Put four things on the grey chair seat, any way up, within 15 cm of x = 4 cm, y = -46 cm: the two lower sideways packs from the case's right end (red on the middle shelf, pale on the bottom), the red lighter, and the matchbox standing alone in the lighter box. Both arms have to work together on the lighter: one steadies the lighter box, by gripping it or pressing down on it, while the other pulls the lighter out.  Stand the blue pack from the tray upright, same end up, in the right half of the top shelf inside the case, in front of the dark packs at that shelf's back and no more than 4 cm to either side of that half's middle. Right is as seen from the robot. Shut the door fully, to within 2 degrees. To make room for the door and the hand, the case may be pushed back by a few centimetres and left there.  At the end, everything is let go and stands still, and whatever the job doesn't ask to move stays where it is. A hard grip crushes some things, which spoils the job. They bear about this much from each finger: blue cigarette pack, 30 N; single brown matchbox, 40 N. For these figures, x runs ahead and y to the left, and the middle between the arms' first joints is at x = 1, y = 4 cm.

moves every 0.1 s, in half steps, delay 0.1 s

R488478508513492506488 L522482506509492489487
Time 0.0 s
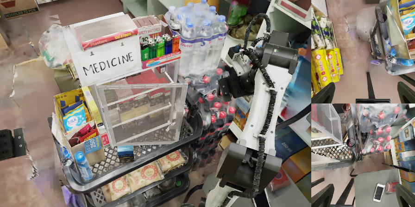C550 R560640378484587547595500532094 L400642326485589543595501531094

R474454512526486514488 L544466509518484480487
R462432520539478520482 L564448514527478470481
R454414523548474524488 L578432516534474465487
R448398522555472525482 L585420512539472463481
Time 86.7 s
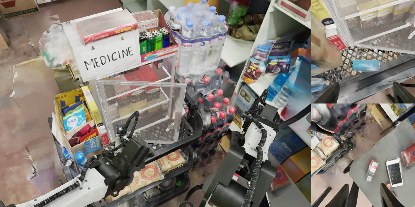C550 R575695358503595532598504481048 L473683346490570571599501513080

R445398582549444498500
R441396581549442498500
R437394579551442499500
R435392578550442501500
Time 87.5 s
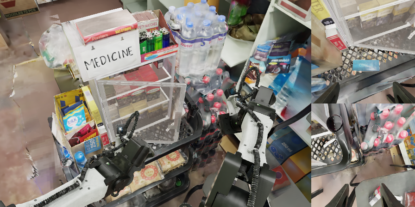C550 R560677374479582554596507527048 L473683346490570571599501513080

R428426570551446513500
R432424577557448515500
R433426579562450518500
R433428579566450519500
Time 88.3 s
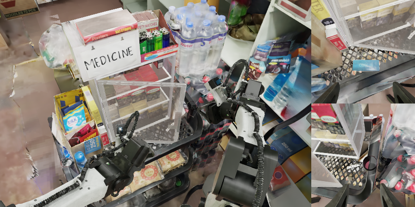C550 R542672388443557560577512562048 L473683346490570571599501513080

R414470553565472530500
R413472555565482532500
R435460545558488527500
R438454549557502520500
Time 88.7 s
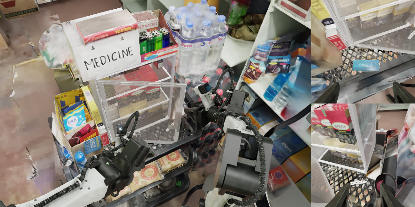C550 R530679393431539561570513570048 L473683346490570571599501513080

R434454549557514515500
R446452541549514509500
R458466543541526508500
R471476544538536504500
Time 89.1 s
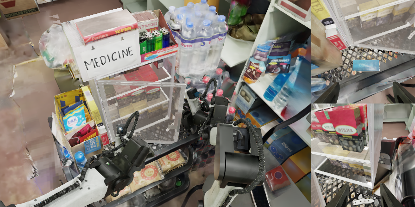C550 R519684396431528567572511569048 L473683346490570571599501513080

R481470536537530501500
R487476529535526501500
R486482520530518503500
R483494512525514503500
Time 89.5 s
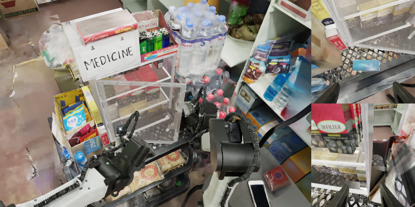C550 R517687400443523579582506557048 L473683346490570571599501513080

R484498506519508502500
R489484506522504501500
R489476504523500502500
R487476505523498502500
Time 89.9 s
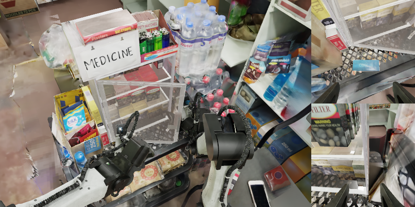C550 R517694401448524582585506552048 L473683346490570571599501513080

R489474506523498502500
R487470505523498502500
R489468504525498503500
R487468505526498501500
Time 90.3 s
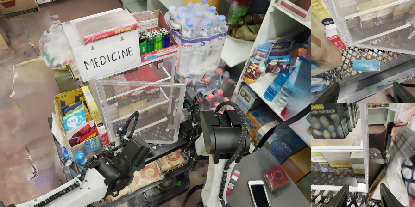C550 R516698401450525583586506551048 L473683346490570571599501513080

R489464506525496503500
R487458505523496502500
R488460503522496501500
R488462501520496500500
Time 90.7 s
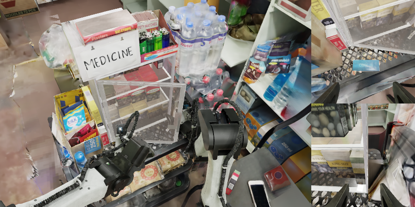C550 R516698401450523584586505550048 L473683346490570571599501513080

R488462501520496500500
R488462501519496502500
R489462504519496502500
R494464504517496501500
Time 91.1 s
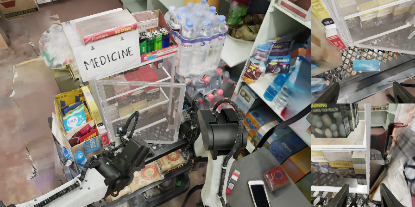C550 R515698401450522584586504551048 L473683346490570571599501513080

R496468505515498500500
R498474504513498501500
R498482504509498500500
R497490501
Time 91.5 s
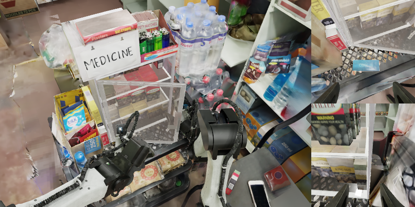C550 R515695402449516585586501551048 L473683346490570571599501513080

hold
hold
hold
hold
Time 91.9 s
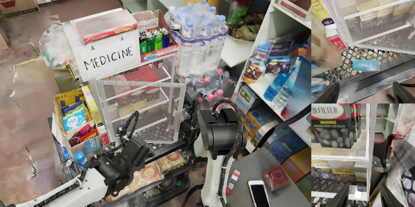C550 R515694402449515585586501552048 L473683346490570571599501513080

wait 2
R491502516
R485502528
R481502537
R489502534
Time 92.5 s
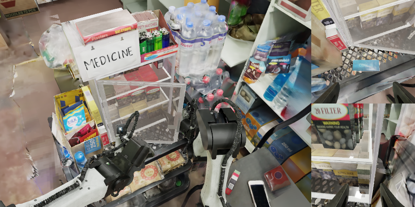C550 R513693403447514584585500553048 L473683346490570571599501513080

R495508531496506500506
R498514528494508499506
R497516531494508499500
R498514532494508499500
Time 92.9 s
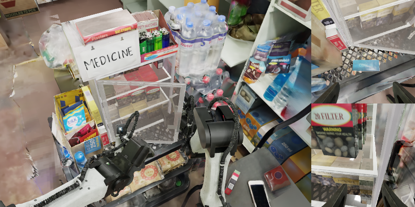C550 R510692405445513583584499555053 L473683346490570571599501513080

R501514531494508499500
R501514531494510499500
R502514529494510499500
R504514524493510501500
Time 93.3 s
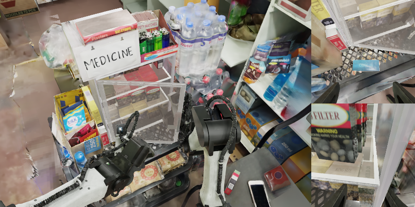C550 R508693408446512583584499555053 L473683346490570571599501513080

R508514521493508501500
R510512518493508501500
R510512518493508501500
R510510516493508501500
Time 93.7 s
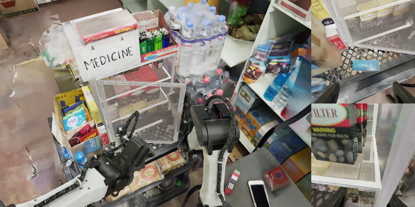C550 R508693409446513583584499555053 L473683346490570571599501513080

R510510516493508501500
R509510513494508499500
R507510508496506500500
R505508504
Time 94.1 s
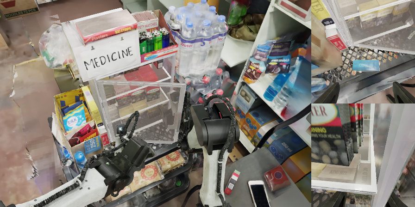C550 R509694410448514584585500553053 L473683346490570571599501513080

R501504503
hold
R499496502
R500496500
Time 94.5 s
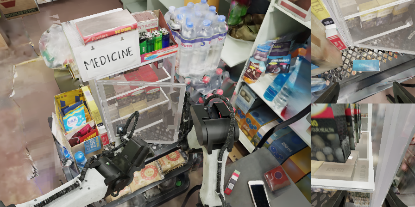C550 R509695411449516584586501552053 L473683346490570571599501513080

R500496500
R500496500
R500496500
R500496500
R500496500
R500496500
R500496500
R500496500
R500496500
R500496500
R500496500
hold
R512496508500512500495
R523496513500524500495
R523496513500522500495
R518496508502516501495
R515494505502510501495
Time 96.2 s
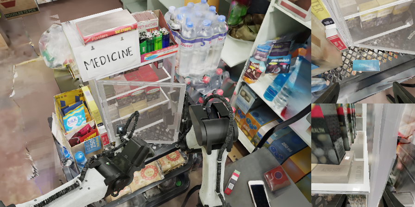C550 R510695412454516587589501546047 L473683346490570571599501513080

R513494501502508501495
R511494501502506501495
R511494501502506501495
R510488498502504501495
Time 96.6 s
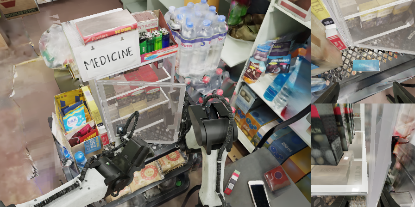C550 R510695412456516588589501545040 L473683346490570571599501513080

R511484496503504499495
R516480490503504499495
R521476483503504499495
R523476478503506499495
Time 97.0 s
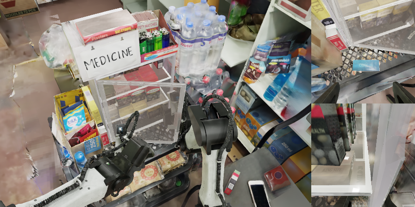C550 R510695412455516588589501546034 L473683346490570571599501513080

R527476475503506499500
R527478479503508499500
R529480480503508499500
R529482480503508499500
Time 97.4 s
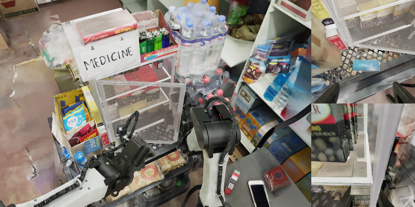C550 R510694408454516587589502546030 L473683346490570571599501513080

R526484488503506499500
R526486486503506499500
R526486486503506499500
R526488488503506499500
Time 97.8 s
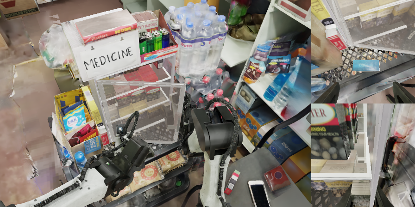C550 R511693407454517587589502546030 L473683346490570571599501513080

R524488491503506499500
R522488495504506500500
R520488494504506500500
R520488494504506500500
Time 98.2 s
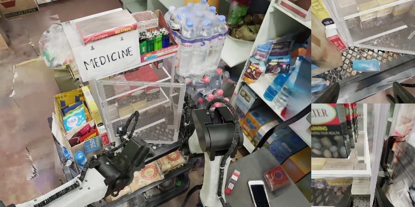C550 R512693406454517587589502546030 L473683346490570571599501513080

R520488496503506497500
R517488501503506497500
R515488505503506497500
R515490507503506497500
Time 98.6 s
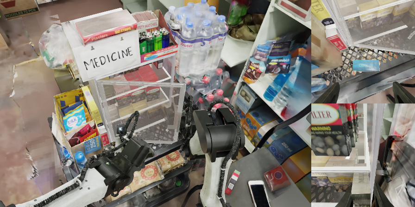C550 R512693405454517587589502546030 L473683346490570571599501513080

R512492508503506497500
R512492508503506499500
R512492508503506499500
R506498505503502499516
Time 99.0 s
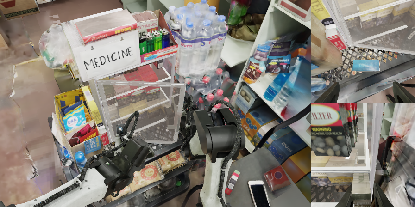C550 R513692404454517587589502546030 L473683346490570571599501513080

R501502503503500499516
R492506498503494499509
R478510494503488499500
R474512490503486499500
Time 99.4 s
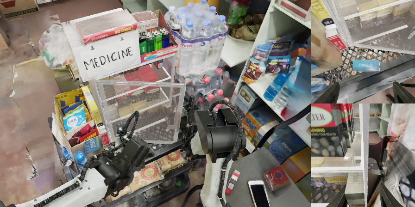C550 R514692405456516588590502544046 L473683346490570571599501513080

R470514488503484499500
R472516489503484499500
R472520489500484500500
R472524489498484499500
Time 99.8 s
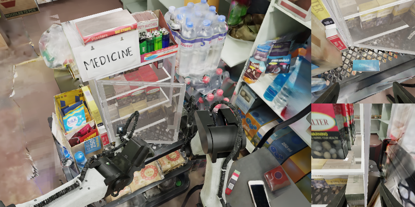C550 R514691405456514589590501544046 L473683346490570571599501513080

R472526489496484498500
R472526489496484498500
R472528489496484500500
R472526489494486499500
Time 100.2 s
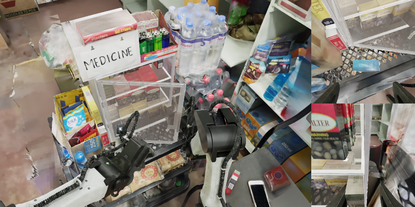C550 R514691405456513589589500545046 L473683346490570571599501513080

R475522488494486499500
R476514489496488500500
R476512491496488500500
R479510493496492500500
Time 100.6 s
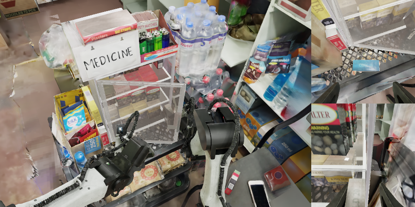C550 R514693405454514588588500547046 L473683346490570571599501513080

R486504496497494501500
R491504496
R493504497
R494504499
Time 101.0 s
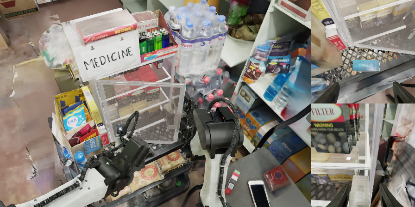C550 R513693404452514586587501549046 L473683346490570571599501513080

R496504500
R500504500
hold
hold
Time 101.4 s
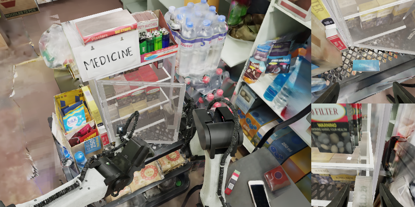C550 R512694404451515586587501550046 L473683346490570571599501513080

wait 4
R504504495498502499495
R508506493498502499495
R510506487500502500494
R508506486
R507506485
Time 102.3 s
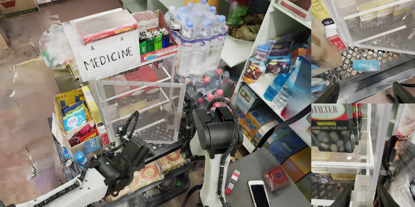C550 R512694404451515586587501550040 L473683346490570571599501513080

R505500489
R504500491502500501495
R504500491502500501495
R504500491502500501494
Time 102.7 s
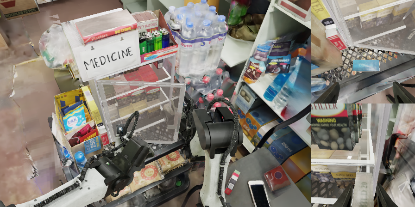C550 R512695403451516586587501549035 L473683346490570571599501513080

R502498490502500501494
R501496494503500499494
R497496497503498499494
R498496499502498501494
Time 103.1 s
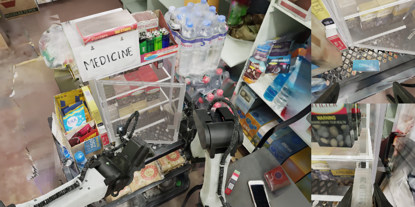C550 R513695402452516586587501549027 L473683346490570571599501513080

R498496499502498501494
R498496499502498501494
R498496499500500500495
R498496499500500500495
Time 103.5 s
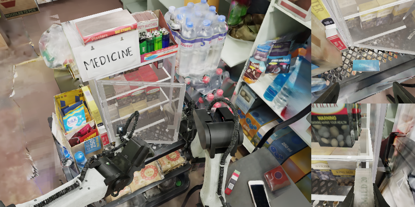C550 R513695402451516586587501549023 L473683346490570571599501513080

R498496499500500500507
hold
hold
hold
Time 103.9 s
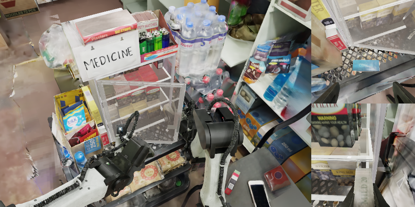C550 R513695402451516586587501549023 L473683346490570571599501513080

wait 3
R507490494492498494500 L499516511
R510482487483496490500 L499532522
R510476487472490480500 L499544530500502500500
R508486488463484476500 L500560533
R509512489457474474500 L503562528497506501500
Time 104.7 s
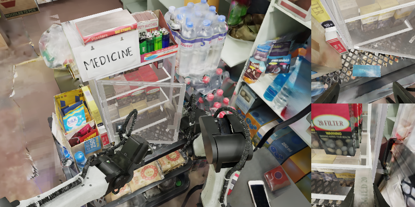C550 R514689401451522584586500551023 L472685350489569572599500515080

R500500500500500500500 L500500500500500500500
R500500500500500500500 L500500500
R499504502507506503500 L501496498
R503508503502506501500
